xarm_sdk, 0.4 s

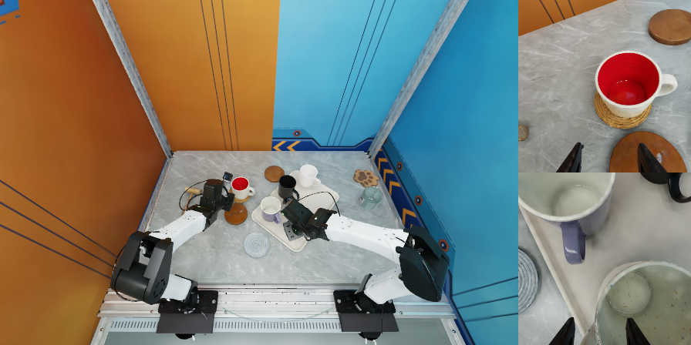R 242 -71 96, 42 15 -90, 39 -92 2, 41. L 384 196 127, 77 -18 -61, -33 -93 -14, 44. Camera -129 57 883, 64 0 -77, 0 -100 0
right.set_servo_cartesian([242.1, -70.5, 95.6, 178.5, -26.3, 23.7])
right.set_gripper_position(378)
left.set_servo_cartesian([383.9, 196.3, 126.6, -166.8, -51.5, -29.9])
left.set_gripper_position(401)

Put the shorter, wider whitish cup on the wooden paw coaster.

right.set_servo_cartesian([258.9, -62.4, 82.8, 179.7, -28.6, 21.7])
right.set_gripper_position(375)
left.set_servo_cartesian([358.7, 85.9, 126.0, -178.4, -28.5, -49.8])
left.set_gripper_position(374)
